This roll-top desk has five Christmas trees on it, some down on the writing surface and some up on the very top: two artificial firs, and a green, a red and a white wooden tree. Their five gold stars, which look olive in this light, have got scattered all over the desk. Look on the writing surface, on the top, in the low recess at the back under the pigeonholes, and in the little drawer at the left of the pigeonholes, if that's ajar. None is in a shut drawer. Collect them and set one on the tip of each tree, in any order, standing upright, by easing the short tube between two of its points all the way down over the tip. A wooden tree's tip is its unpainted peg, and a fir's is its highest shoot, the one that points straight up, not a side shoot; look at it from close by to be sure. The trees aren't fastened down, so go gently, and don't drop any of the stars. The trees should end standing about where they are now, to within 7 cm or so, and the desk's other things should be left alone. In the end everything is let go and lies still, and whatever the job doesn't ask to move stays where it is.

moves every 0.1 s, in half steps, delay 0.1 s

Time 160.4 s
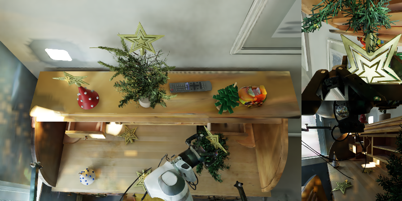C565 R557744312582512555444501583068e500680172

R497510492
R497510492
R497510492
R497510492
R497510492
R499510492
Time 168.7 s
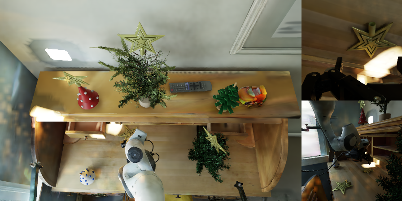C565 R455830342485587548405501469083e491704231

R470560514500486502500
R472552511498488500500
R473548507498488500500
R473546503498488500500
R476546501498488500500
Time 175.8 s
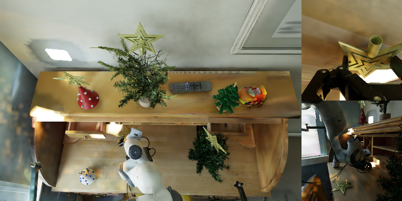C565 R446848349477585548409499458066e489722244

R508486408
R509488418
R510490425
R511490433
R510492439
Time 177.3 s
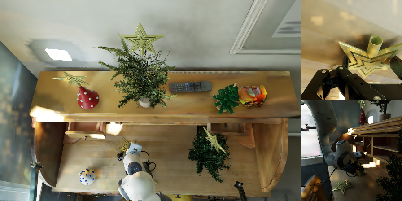C565 R446852330478585548409501458066e482715239

R504502488
R503502490
R503502490
R503502490
R503502490
R501502492
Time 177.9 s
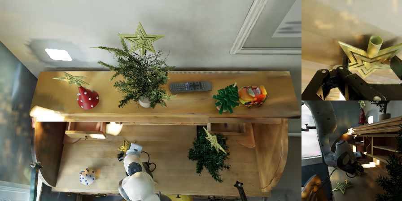C565 R446852329478585548409500459066e482715239

R501500494
hold
hold
hold
R500500498500498500517
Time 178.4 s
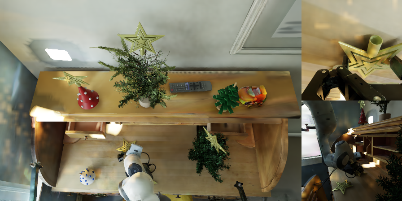C565 R446852329478585548409500459066e482715239

R500500498500498500517
R500500498500498500517
R500498500500498500511
R499496504
R499494506
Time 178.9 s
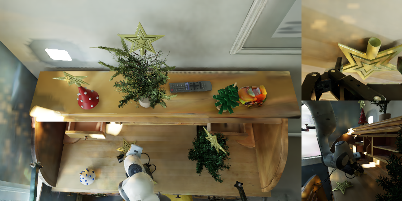C565 R446853328478585548409500459083e482715239

R501494506
R501494506
R501494506
R499496506
R498496504
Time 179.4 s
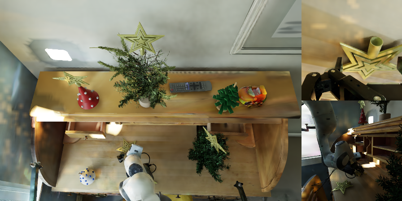C565 R447852329478585548409500459083e482715239

R496498501
R496488499
R496478499
R500470502493500495500
R502466500485502490500
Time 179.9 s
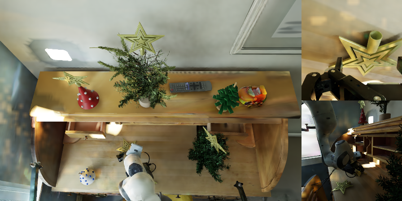C565 R446850329477585548409500458083e483713238

R502474498476502483500
R501480496468502480500
R500486488460502481500
R498490482456502484500
R507482481457502486500
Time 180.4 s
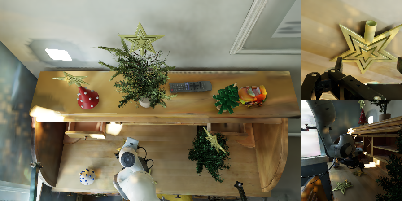C565 R446846328488594531409502459083e486708235

R512476483459500487500
R508482487471500492500
R499490490482498498500
R493502489490498501500
R494510487494498501500
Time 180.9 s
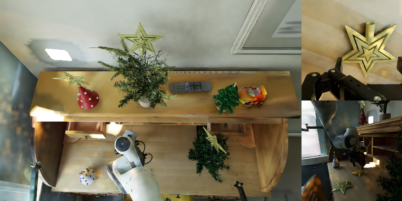C565 R448841328494598517408501460083e490706233

R493510489494498501500
R493510489494498501500
R493508491
R493508495
R494506499
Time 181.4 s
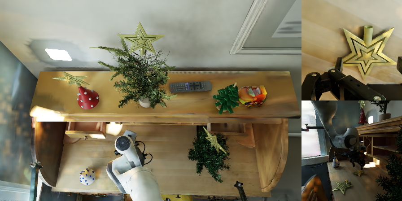C565 R448842326494599514409500459083e490706233

R496506501
R498504502
R499502504
R501500506
R501500506
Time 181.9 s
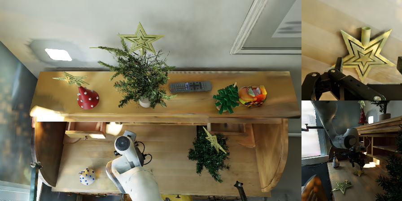C565 R447843326493599513409499459083e489707233

R501500504
hold
hold
hold
hold
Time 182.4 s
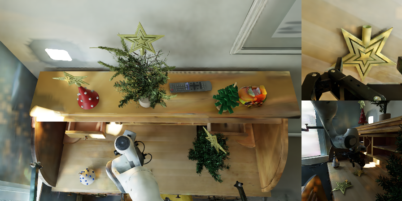C565 R447843326494599514409500459083e489707234

R500518500
R500534500
R500534502
R498538504
R497536510
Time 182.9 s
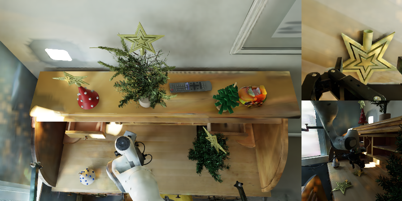C565 R448847325494599512409500459083e489709235

R497534510
R497530510
R497526510
R497522510
R497514510
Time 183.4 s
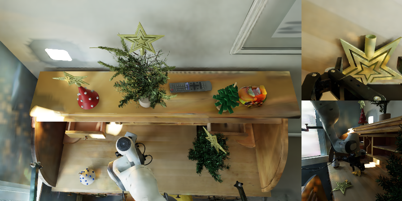C565 R448852325494599511409499459083e488712238

R497514510
R497512508
R499512508
R499512508
R499510508
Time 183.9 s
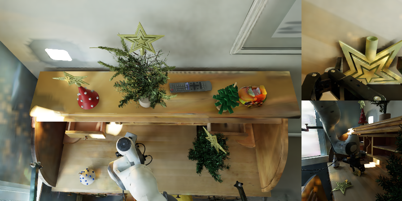C565 R448855326494599511409499459083e487713239

R499506508
R499504508
R499504506
R497504506
R499504504
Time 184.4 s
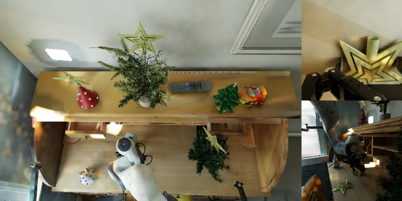C565 R447855326494599513409500459083e487714239

hold
hold
R500504498
R501504496
R501504496
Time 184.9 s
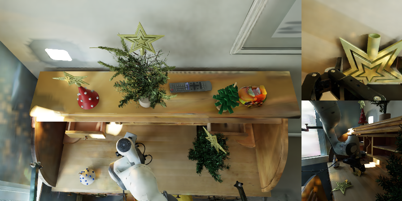C565 R447855327494599514409500459083e487714239

R501504496
R501504496
R501494496
R500484498
R500486498
R500488498
R500488498
R500488498
R500488498500500500460
R500488498500500500460
R502476496500500500460
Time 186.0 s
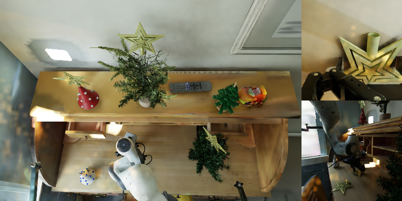C565 R447854328493599515409500459070e487714239

R507468491498500500460
R518438486500500502460
R527406481502498502460
R542374469503496504460
R558352455505492507490
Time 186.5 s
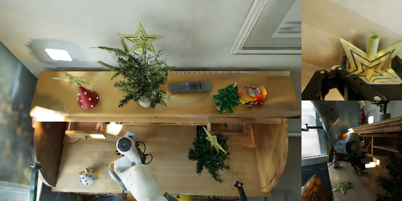C565 R449847329492598517408500460069e490709235

R570340443505490509490
R558378443501492504490
R560380439503492504490
R559378435503490504490
R563364436505488507490
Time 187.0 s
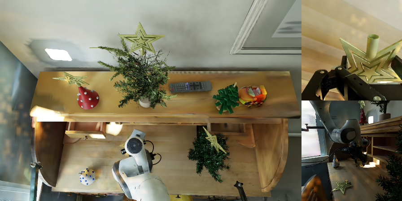C565 R458825325486597522409496458069e497696221

R575352433507488505490
R558386441506490501490
R557386437506490501490
R555384436506488503490
R563370438507488505490
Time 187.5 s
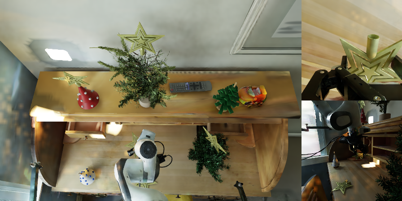C565 R469804320480594526411494455069e496686202

R572356439509488505490
R572350439513488506490
R572348441517490508490
R570352444519490511490
R571356451523492513490
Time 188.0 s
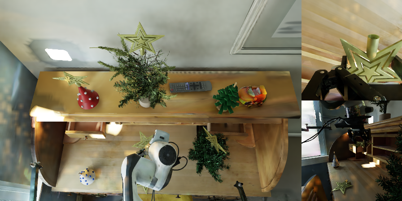C565 R484779315474591533413493452069e489681183

R568358454524492513490
R567360462528494516490
R565362468532494516490
R563362480536496519490
R562362488540496519490
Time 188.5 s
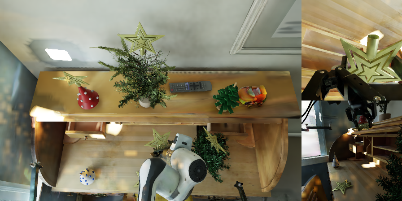C565 R501755311468582547413494452069e486680169

R560362502544496520490
R561360512548498520490
R561362524550498523490
R562362532551498523490
R565364541554498521490
